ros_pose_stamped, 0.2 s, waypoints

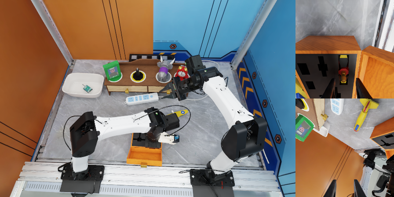R 305 -67 254, 1 80 -60, -83 -33 -46, 27. L 133 -23 92, 0 3 -100, -100 4 0, 33. Camera -134 -26 905, 54 4 -84, 4 -100 -2
right_pose: {position: {x: 0.3054, y: -0.0669, z: 0.2536}, orientation: {x: -0.787, y: 0.421, z: 0.206, w: 0.400}}
right_gripper: {position: 0.0273}
left_pose: {position: {x: 0.1334, y: -0.0235, z: 0.0922}, orientation: {x: -0.692, y: 0.722, z: 0.013, w: 0.011}}
left_gripper: {position: 0.0329}

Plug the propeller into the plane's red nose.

right_pose: {position: {x: 0.3054, y: -0.0669, z: 0.2535}, orientation: {x: -0.787, y: 0.422, z: 0.206, w: 0.399}}
left_pose: {position: {x: 0.1350, y: -0.0276, z: 0.0878}, orientation: {x: -0.692, y: 0.722, z: -0.002, w: 0.008}}
left_gripper: {position: 0.0317}
